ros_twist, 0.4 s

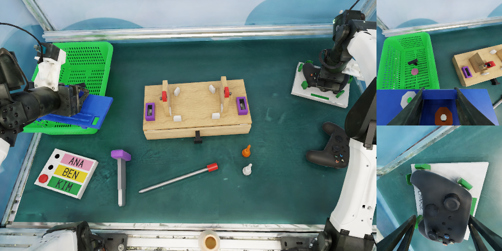R 527 -424 59, 22 -21 -95, -91 30 -28, 90. L 343 317 246, 73 -14 -67, -19 -98 0, 52. Camera 2 6 708, 47 5 -88, 2 -100 -5

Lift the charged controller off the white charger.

right_twist: {linear: {x: -0.001, y: 0.000, z: -0.001}, angular: {x: 0.00, y: 0.00, z: 0.00}}
right_gripper: {position: 0.091}
left_twist: {linear: {x: 0.000, y: 0.000, z: 0.000}, angular: {x: 0.00, y: 0.00, z: 0.00}}
left_gripper: {position: 0.046}
